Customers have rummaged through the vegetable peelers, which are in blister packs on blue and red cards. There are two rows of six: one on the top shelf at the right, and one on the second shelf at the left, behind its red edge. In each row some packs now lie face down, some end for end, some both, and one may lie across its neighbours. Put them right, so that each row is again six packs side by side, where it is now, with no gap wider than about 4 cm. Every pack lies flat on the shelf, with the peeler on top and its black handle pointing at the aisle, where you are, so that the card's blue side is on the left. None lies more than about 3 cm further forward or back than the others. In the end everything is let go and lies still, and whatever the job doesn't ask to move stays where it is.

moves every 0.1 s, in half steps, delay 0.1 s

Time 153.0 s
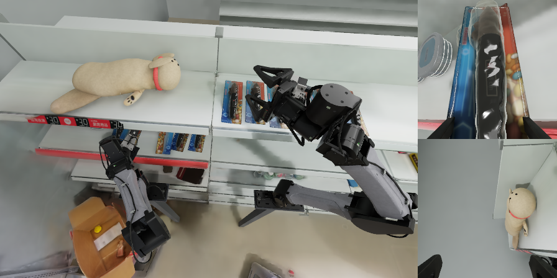C560 R528585344436499577496600497091 L403692355474561575585552487062

L517506551533512452490
L534504556531516454490
L544504557529518454490
L558498564527518452490
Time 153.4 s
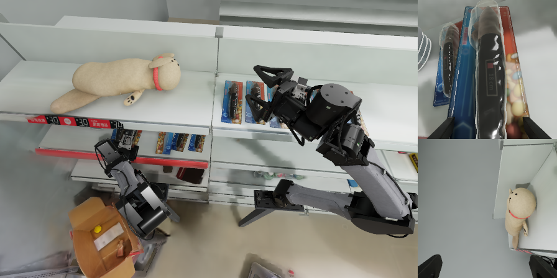C560 R528585344436499577496600497091 L405697359489560579594531489062

L569494572525518452490
L554484559522514469490
L550476563520502475490
L546470565519494479490
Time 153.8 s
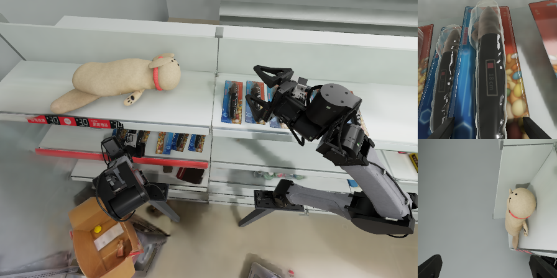C560 R528585344436499577496600497091 L414702365508558581598508484062

L544474561515492481490
L515488541510490493490
L492496527506490508490
L487508517501494510490
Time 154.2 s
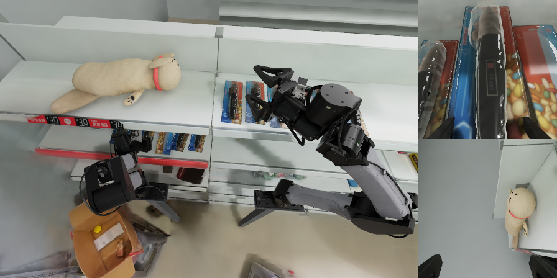C560 R528585344436499577496600497091 L421700372513554583599500484062

L493522508493496508490
L494524504490498505490
L496520504492500504490
L494514506494500504490
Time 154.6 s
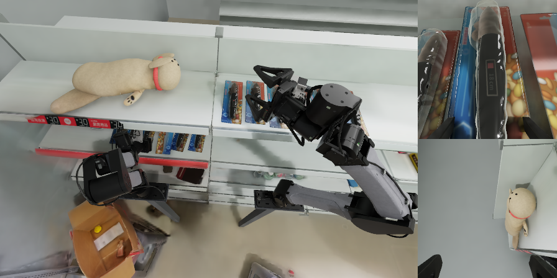C560 R528585344436499577496600497091 L421705371512559580599499486062

L495512508496500504490
L495508508496500506490
L493500512500500506490
L493500512500502506490
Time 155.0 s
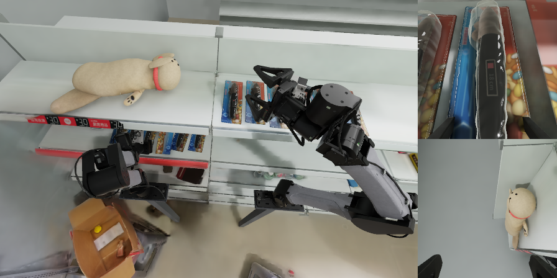C560 R528585344436499577496600497091 L421708370512563577599497487062

L495506510498502506490
L495506510496502506490
L495498514501502508490
L495498512500502506490
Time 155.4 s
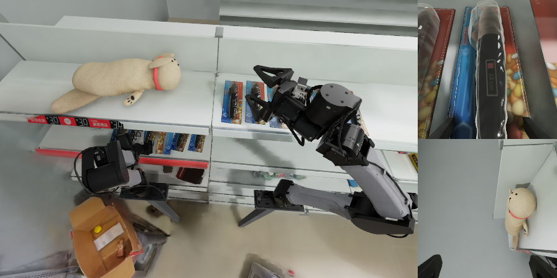C560 R528585344436499577496600497091 L421710369512565575599497487062

L495498512500502506490
L495498512500502506490
L495498512500502506490
L495498512500502506490
L497498510500502506490
L499498508
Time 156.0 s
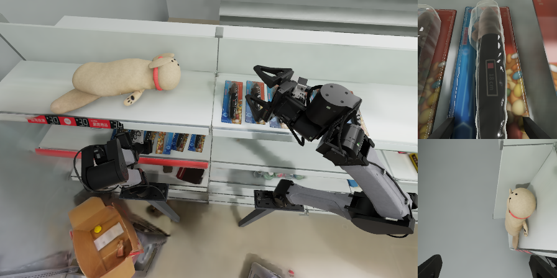C560 R528585344436499577496600497091 L421710370512565575599498487062

L498498504
L498498504
hold
hold
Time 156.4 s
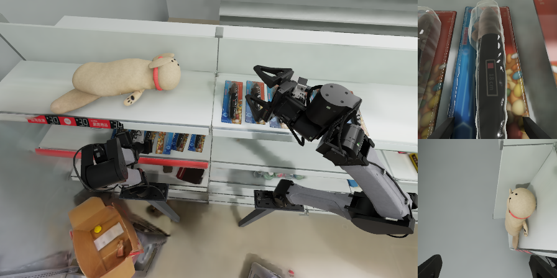C560 R528585344436499577496600497091 L420710371511565575599499486062

hold
hold
L500498502502500500516
L500498502502500500516
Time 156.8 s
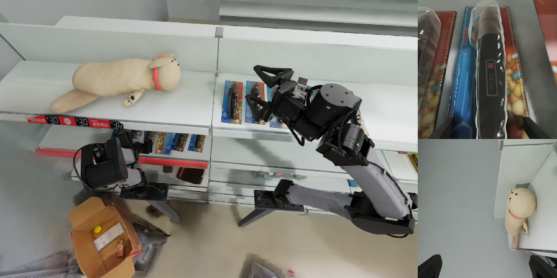C560 R528585344436499577496600497091 L420710371511565575599499486062

L500498500502500500515
hold
hold
hold
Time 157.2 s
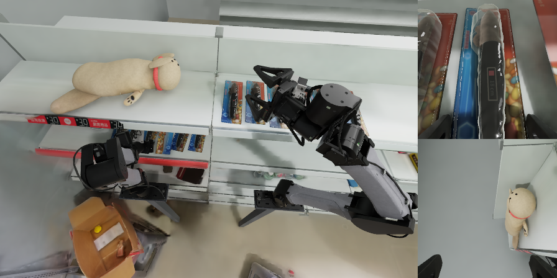C560 R528585344436499577496600497091 L420709371511565575599500486076

L502476496508500498500
L502452494518500497500
L503432490524500494500
L509438479521502491500
L493482450501492480513
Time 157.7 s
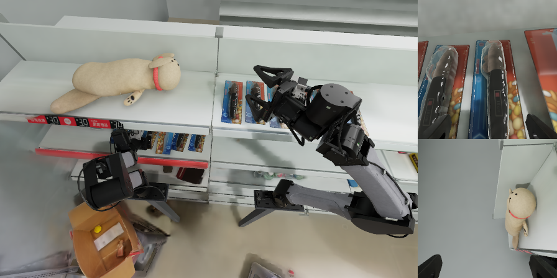C560 R528585344436499577496600497091 L418695374508549587599507487076

L473518428486484473513
L482540433478486471508
L482536439480482475500
L479522447483478479500
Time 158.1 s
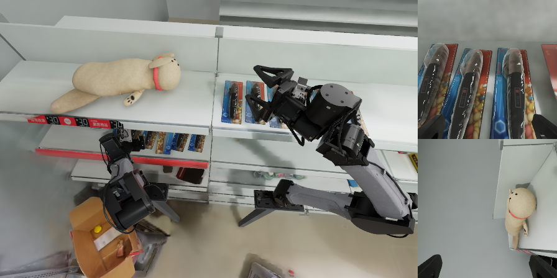C560 R528585344436499577496600497091 L411693368501549587600501499089

L477512457487478485500
L483506455483474485500
L491498450477470483500
L504500438469468484500
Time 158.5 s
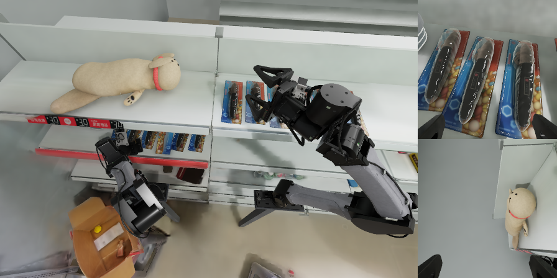C560 R528585344436499577496600497091 L406692363492552585599499510089

L521512425459468481500
L551534417451478479500
L573542411447486481500
L555544422455488485500
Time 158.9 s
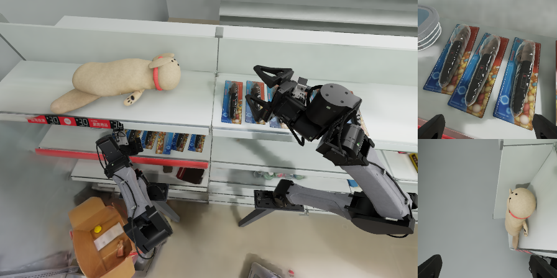C560 R528585344436499577496600497091 L410687357485559580598499518089

L552538439467498492500
L553530457478508499500
L570518474488526503500
L573512479492532502500
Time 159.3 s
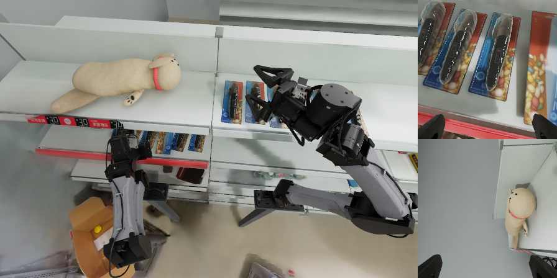C560 R528585344436499577496600497091 L423690352495568574600499507089

L563512478494528502500
L561510478494530502500
L562510474492532502500
L558512472490530505500
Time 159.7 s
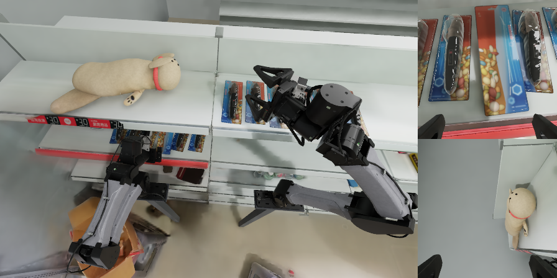C560 R528585344436499577496600497091 L439690350516568572597500477089

L560514468486532507500
L560514466485532511500
L557512486495518510500
L561506512510508507500
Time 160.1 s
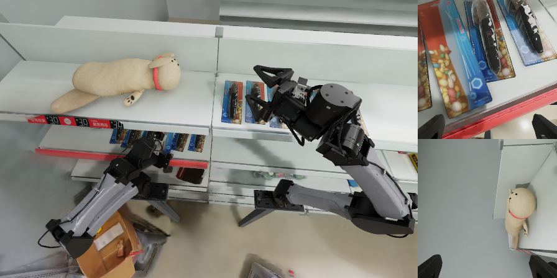C560 R528585344436499577496600497091 L451693345530572562589502455089

L536496526516494501500
L527492550528476492500
L522492565535466488500
L510506569535458490500
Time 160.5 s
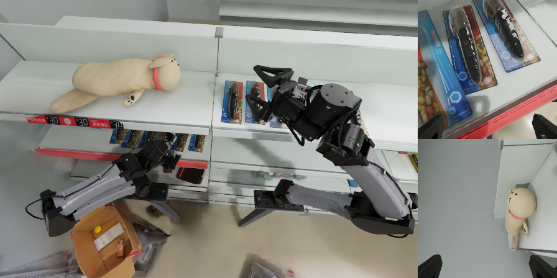C560 R528585344436499577496600497091 L460693347531568566587507452089

L495508574535450490500
L467500574535440486500
L452492571533438484500
L440486564529440484500
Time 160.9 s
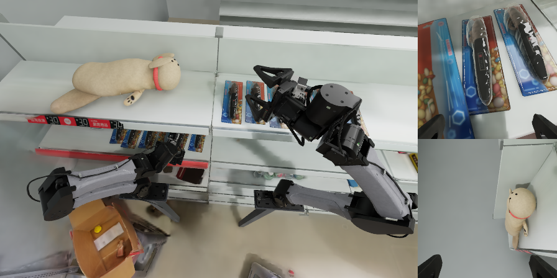C560 R528585344436499577496600497091 L459697356517560578595511471089

L433486556525444486500
L437490544519452489500
L454496527514466493500
L459496523514474495500
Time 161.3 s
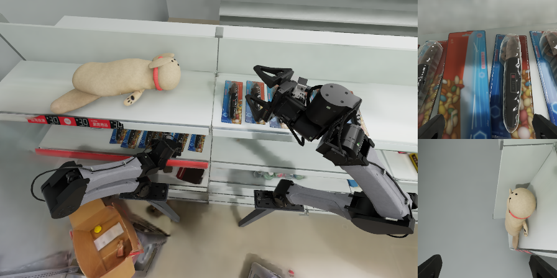C560 R528585344436499577496600497091 L453695363503553585599508492089

L463496520512476495500
L461496520512476497500
L465496516510478499500
L467498514510480499500
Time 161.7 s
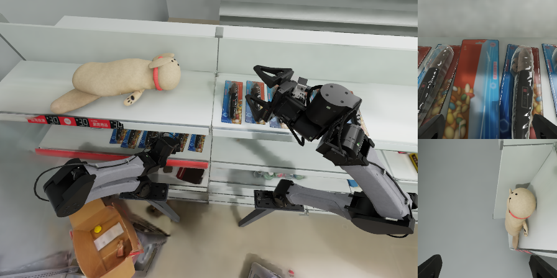C560 R528585344436499577496600497091 L450694367498549587600505500089

L467498514508482499500
L465498514508482498500
L467500510508482499500
L472504504504486502500
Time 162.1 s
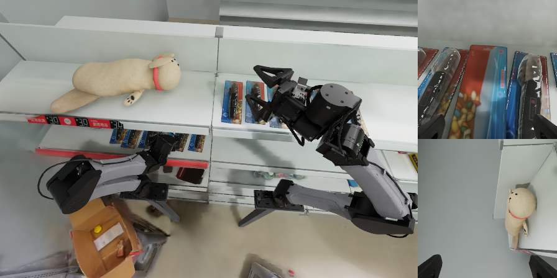C560 R528585344436499577496600497091 L448693370493546589600503506089

L476506498502490504500
L476506496502490504500
L476508496500490504500
L476508496500490504500
